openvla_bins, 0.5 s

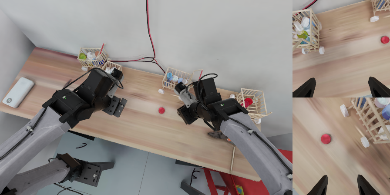R 159 52 672, -23 7 97, 82 -52 23, 52. L -126 4 623, 21 -8 98, 87 46 -15, 88. Camera 751, 0 -36 -93

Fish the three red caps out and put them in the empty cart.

90 137 152 134 128 139 156 83 116 114 128 119 106 247
